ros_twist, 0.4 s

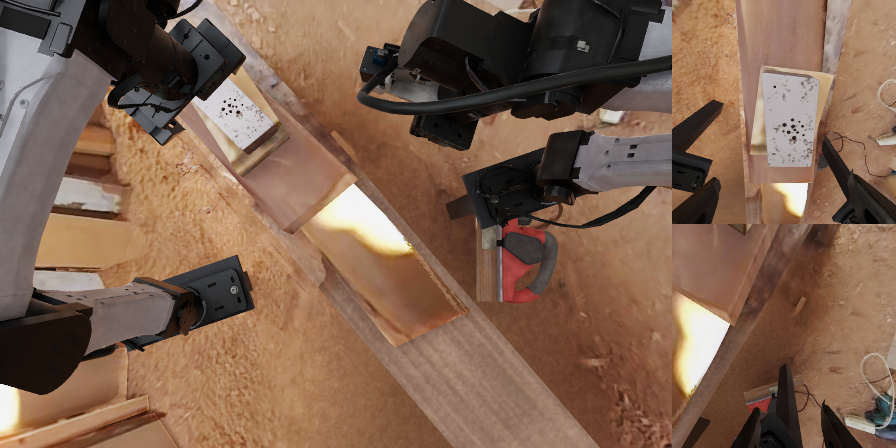R 136 -127 161, 20 26 -95, 80 -60 0, 41. L 242 130 198, 9 -5 -100, 43 -90 8, 91. Camera 3 13 717, 6 2 -100, -33 -94 -4

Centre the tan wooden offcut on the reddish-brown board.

right_twist: {linear: {x: 0.000, y: 0.000, z: 0.000}, angular: {x: 0.00, y: 0.00, z: 0.00}}
right_gripper: {position: 0.040}
left_twist: {linear: {x: -0.042, y: 0.094, z: 0.026}, angular: {x: 0.00, y: 0.00, z: 0.00}}
left_gripper: {position: 0.092}
